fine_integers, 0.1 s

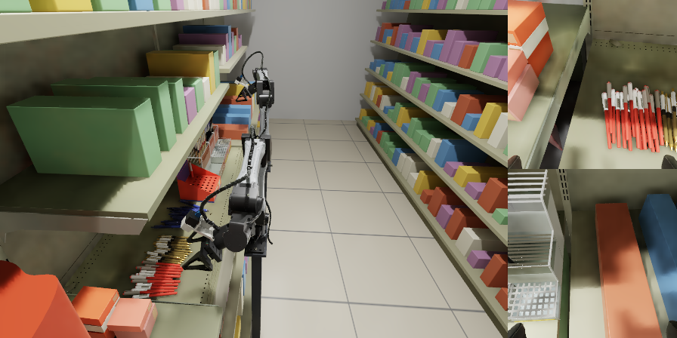R 182 -594 311, 83 -5 -55, -3 -100 3, 93. L 169 611 223, 88 16 -45, 17 -99 -1, 93. Camera -51 1125 804, 7 -86 -51, -100 -8 0
18222,-59407,31100,27324,-233,14603,9320,16877,61147,22311,-25817,-2096,-15956,9320

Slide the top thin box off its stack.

18222,-59402,31101,27325,-234,14605,9320,16804,64927,23263,-25274,-2261,-16727,9320
